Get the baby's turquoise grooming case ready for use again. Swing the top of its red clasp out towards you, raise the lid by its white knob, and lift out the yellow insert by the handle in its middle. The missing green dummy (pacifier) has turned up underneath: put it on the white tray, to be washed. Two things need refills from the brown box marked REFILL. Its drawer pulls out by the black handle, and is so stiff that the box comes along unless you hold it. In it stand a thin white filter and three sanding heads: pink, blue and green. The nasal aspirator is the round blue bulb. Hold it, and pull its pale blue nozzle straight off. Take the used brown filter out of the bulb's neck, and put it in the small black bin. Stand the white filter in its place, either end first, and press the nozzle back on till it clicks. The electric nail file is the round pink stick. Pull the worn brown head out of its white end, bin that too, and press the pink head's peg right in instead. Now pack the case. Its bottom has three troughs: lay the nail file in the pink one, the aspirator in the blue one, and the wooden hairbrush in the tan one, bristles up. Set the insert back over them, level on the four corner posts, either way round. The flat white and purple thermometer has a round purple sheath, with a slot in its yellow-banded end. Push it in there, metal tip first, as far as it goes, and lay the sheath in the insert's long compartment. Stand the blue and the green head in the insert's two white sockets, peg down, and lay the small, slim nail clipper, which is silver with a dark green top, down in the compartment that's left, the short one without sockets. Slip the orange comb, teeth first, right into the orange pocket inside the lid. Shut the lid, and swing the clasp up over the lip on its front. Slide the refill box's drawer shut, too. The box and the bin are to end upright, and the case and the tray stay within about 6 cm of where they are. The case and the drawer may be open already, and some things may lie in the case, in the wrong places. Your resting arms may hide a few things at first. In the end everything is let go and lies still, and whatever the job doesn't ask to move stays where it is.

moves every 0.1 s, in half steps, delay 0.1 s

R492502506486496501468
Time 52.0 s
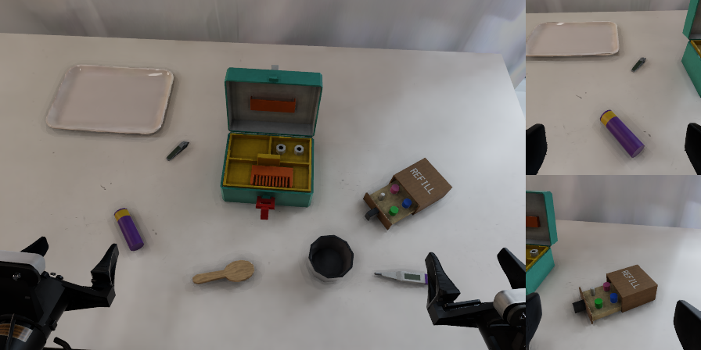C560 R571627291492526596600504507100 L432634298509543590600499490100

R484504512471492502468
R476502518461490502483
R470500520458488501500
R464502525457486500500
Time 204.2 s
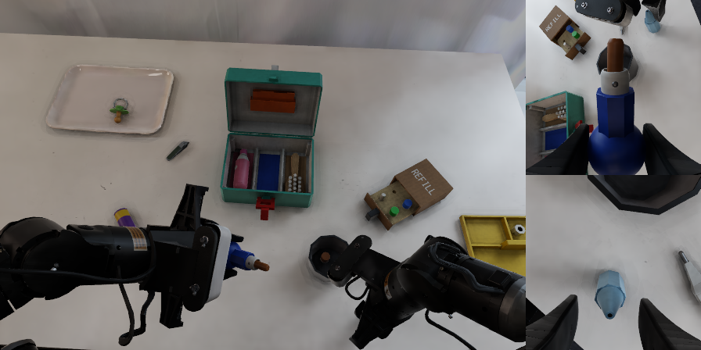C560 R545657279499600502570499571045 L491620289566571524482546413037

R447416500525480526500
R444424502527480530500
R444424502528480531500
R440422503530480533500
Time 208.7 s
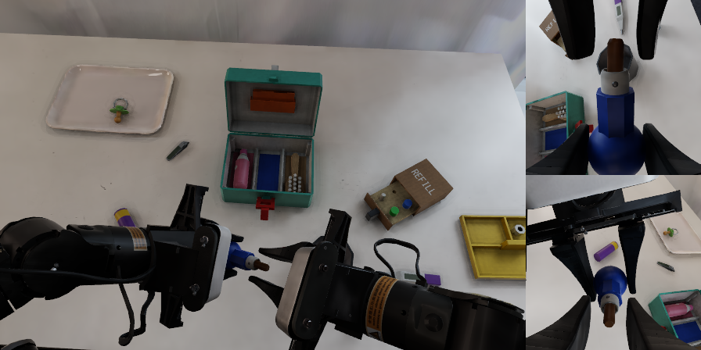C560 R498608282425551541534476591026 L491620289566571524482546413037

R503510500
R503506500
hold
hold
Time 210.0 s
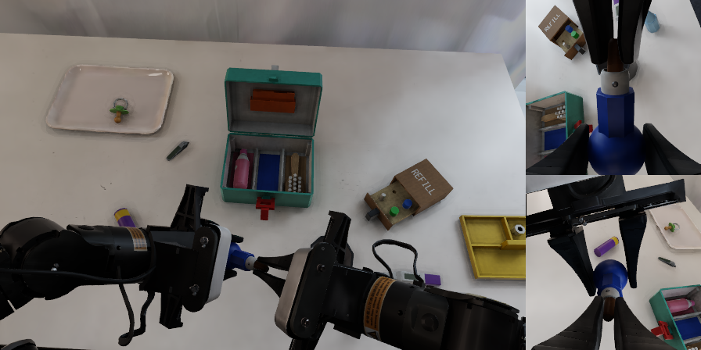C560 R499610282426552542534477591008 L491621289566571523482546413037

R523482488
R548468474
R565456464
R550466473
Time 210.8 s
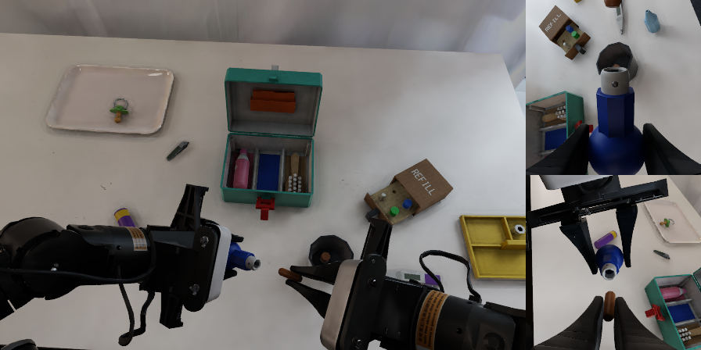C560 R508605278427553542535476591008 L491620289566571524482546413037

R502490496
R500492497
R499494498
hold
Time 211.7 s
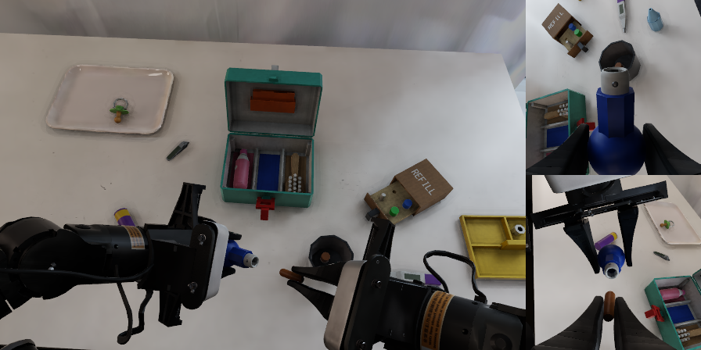C560 R509604278427554542534475591008 L489620291566570526486546413037

R521542524497504470494 L439506516498480501490
R522550529496504465494 L430508517497478502490
R519542526497504470494 L443508510497484502490
R523546530499504466494 L470508500497494502490
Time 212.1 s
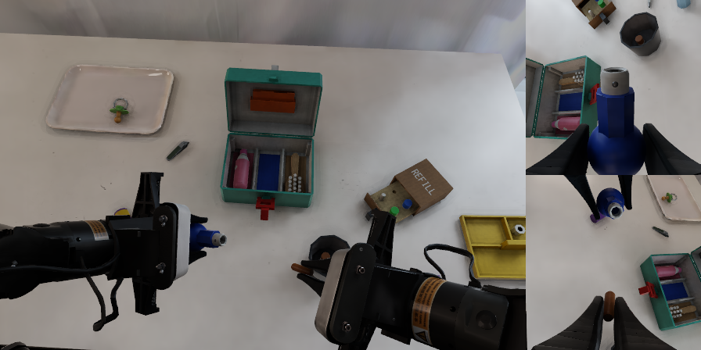C560 R512609281437566542532472591008 L478620296561570537499547412037

R525552534498506461494 L491508492
R532558539496506455494 L497506490
R536562541497506452494 L499506488
R537562542497506450494 L500506490
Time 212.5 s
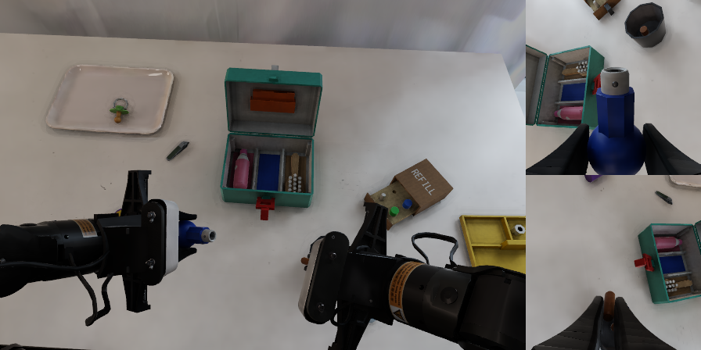C560 R515617286454578542528468591008 L476620296560570538501547411037

R538560541498506451494 L498506491
R540560543498506451494 L498506491
R540560543498508451494 L498504494
R540560543498508451494
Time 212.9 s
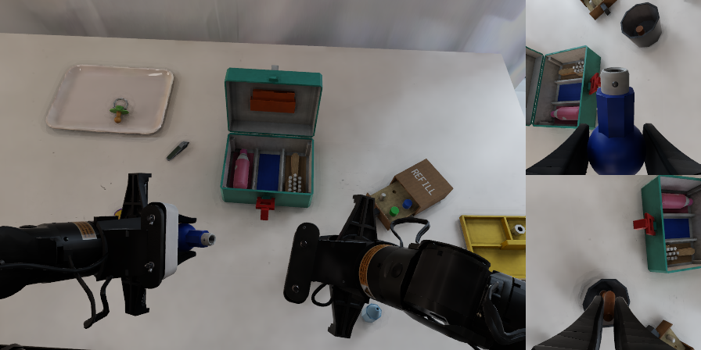C560 R520627291477588541521463591008 L476620295560571536500546411037

R541558542498508451494
R539554538496508455494
R538546534497508460494
R533538528498508467494
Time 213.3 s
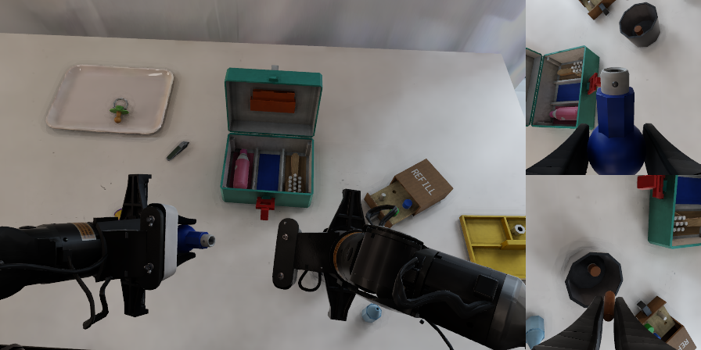C560 R525636297500592540513461591008 L476621295560571536500545411037

R526526521500506477494
R523522518500506480494
R520520517500506480494
R522520516498506481494
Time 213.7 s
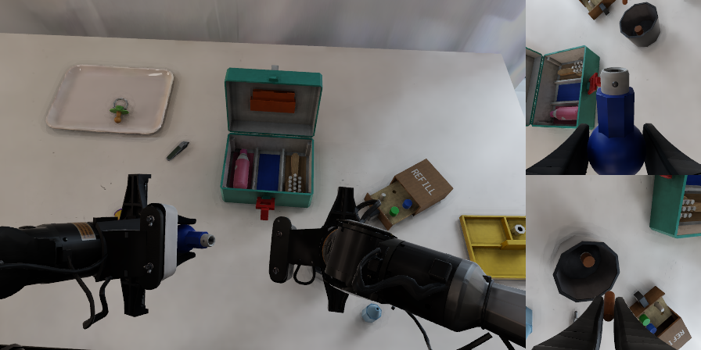C560 R527640300511591539510460591008 L476621295560571536500546411037

R522518516500506483494
R521518514500504483494
R521518514500504483494
R521518514500504483494
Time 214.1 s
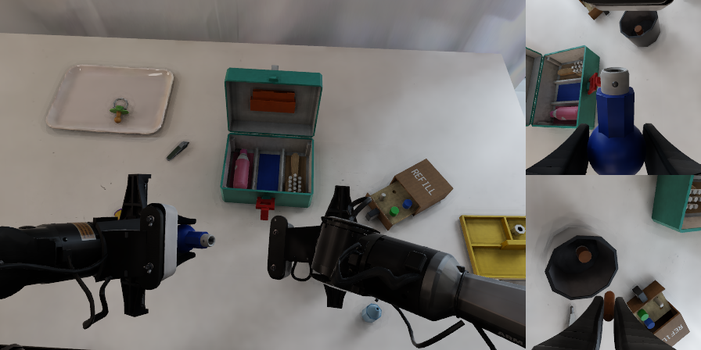C560 R529643301518591538508460591008 L476621295560571536500546411037

R518512511500504487494
R516508508501504492494
R515506506501504494494
R515506506501504494494
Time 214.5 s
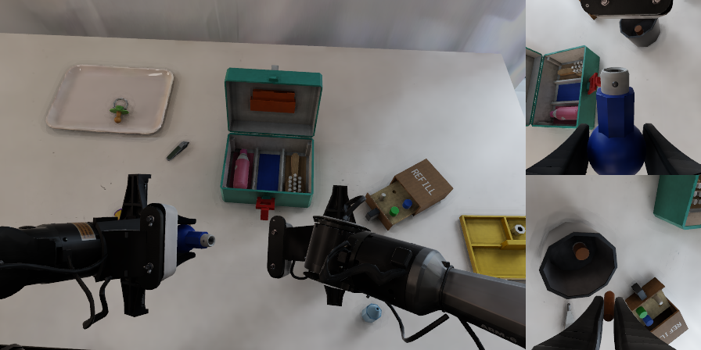C560 R529644302522590538507460591008 L476621295560571536500545411037

R514506505501504494494
R512506506501504494494
R511504504501502494494
R508504501
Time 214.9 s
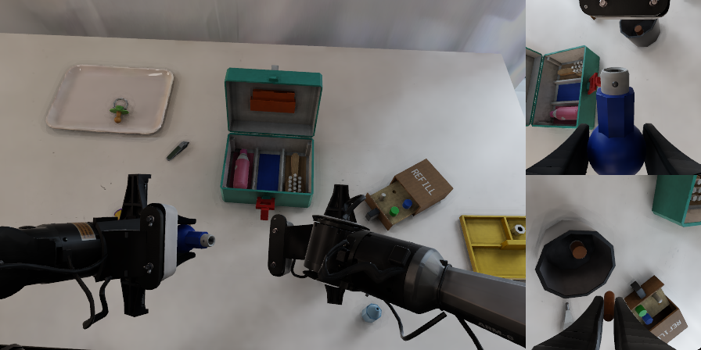C560 R530644303523589538507459591008 L476621295560571536500545411037

R506502501
R504502499
R503502498
hold
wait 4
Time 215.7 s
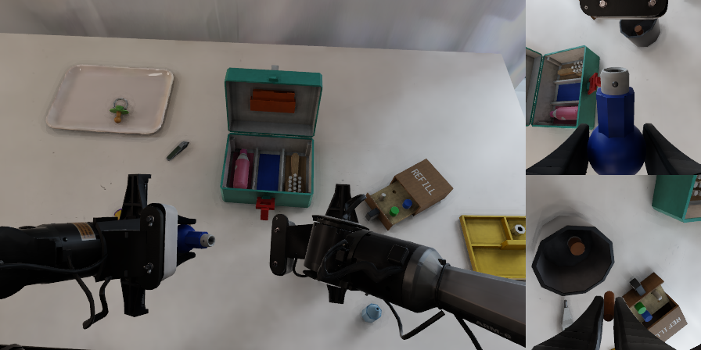C560 R531645303525589538507459591008 L476621295560571536500545411037

hold
R500528500
R501550502
R498560501498500501494
R492542503
R494534505
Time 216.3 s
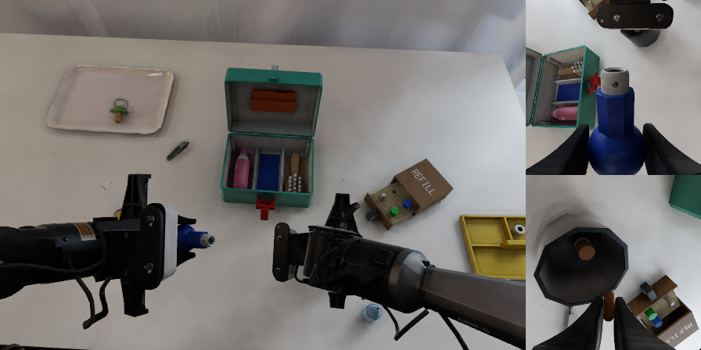C560 R533652303527589537507460591008 L476621295560571536500545411037

R496530505
R496532505
R495528504
R495524504
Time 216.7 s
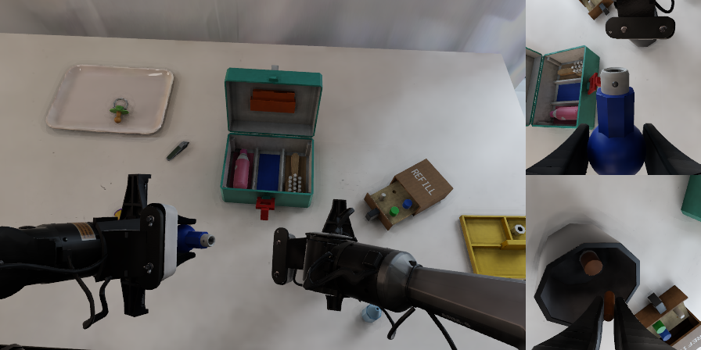C560 R533657303527589537507460591008 L476621295560571536500545411037

R495520504
R495518504
R495518504
R494518502
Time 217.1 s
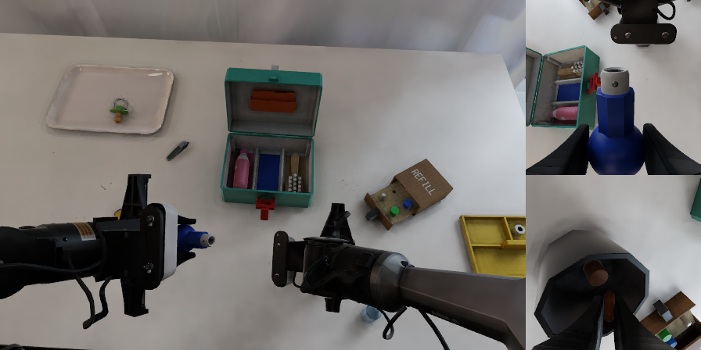C560 R533660303526589537507460591008 L476621295560571536500545411037

R494512502
R494506502
R494504502
R496502501
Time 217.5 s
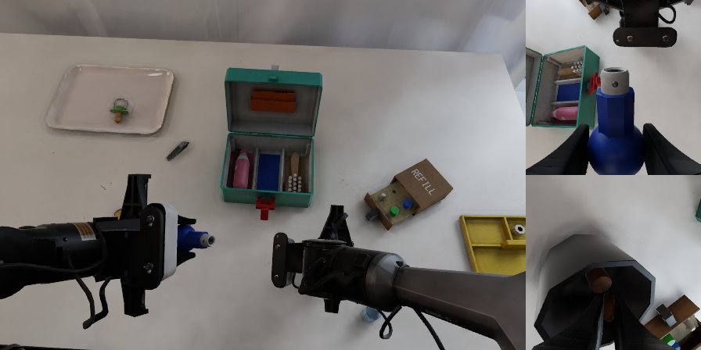C560 R532662303526589537507460591008 L476621295560571536500545411037

R496502501
R497502502
hold
hold
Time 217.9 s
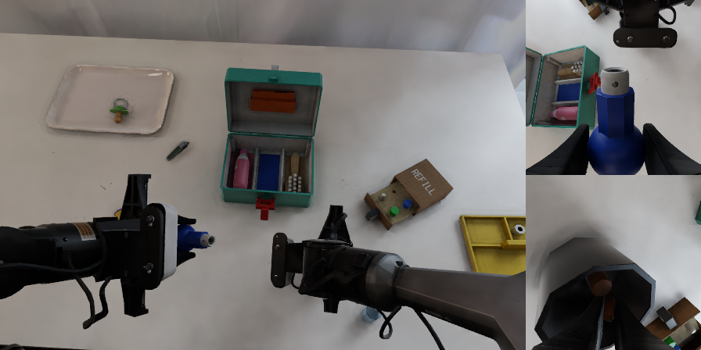C560 R532662303525589537507460591008 L476621295560571536500545411037

hold
hold
hold
R500500500499500498521
R500500500500500500521
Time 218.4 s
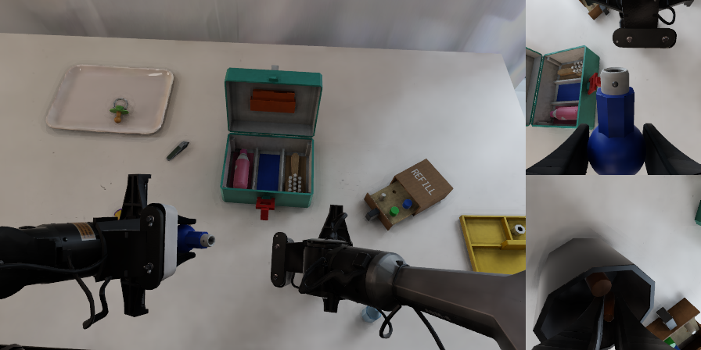C560 R532662303525589537507460591010 L476621295560571536500545411037

R500500500500500500514
hold
hold
hold
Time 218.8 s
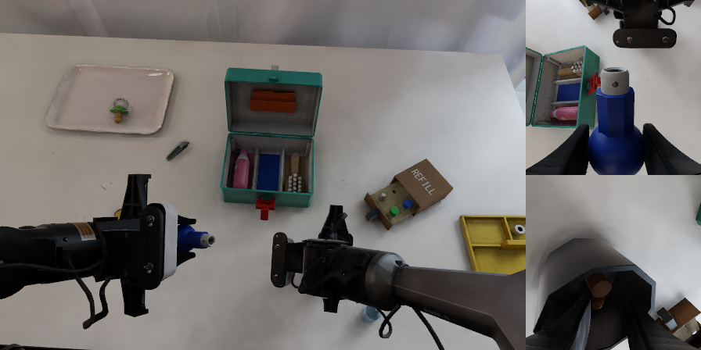C560 R532662303525589537507460591027 L476621295560571536500545411037

R500452500
R500404500500502500500
R508402507501518504500
R516426511502534509500
R520464513501544512500
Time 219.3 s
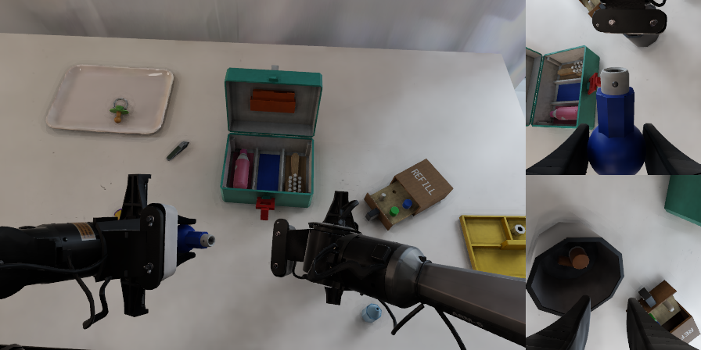C560 R532651305526589537512459591027 L476621295560571536500545411037

R518484514502548513500
R514494515502548513500
R514498515504550512500
R515502516504550512500
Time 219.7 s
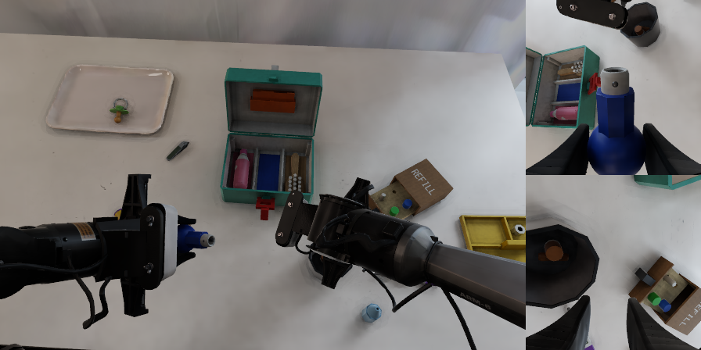C560 R536648308529590532536459584027 L476621295560571536500545411037

R515502516502550513500
R515502516502550513500
R515502516502550513500
R515502516502550513500
